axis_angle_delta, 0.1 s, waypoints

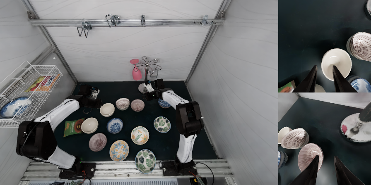R 478 -119 109, 42 58 -70, 59 -76 -28, 41. L 401 236 114, 46 -19 -87, -14 -98 14, 39. Camera -62 -61 798, 64 -1 -76, -1 -100 0

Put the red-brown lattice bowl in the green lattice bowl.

right position: -0.2 0.5 -0.2; rotation: -0.06 0.35 0.93 1.0; gripper: 4.0
left position: -0.4 0.8 0.1; rotation: 0.92 0.10 0.39 1.8; gripper: 4.0
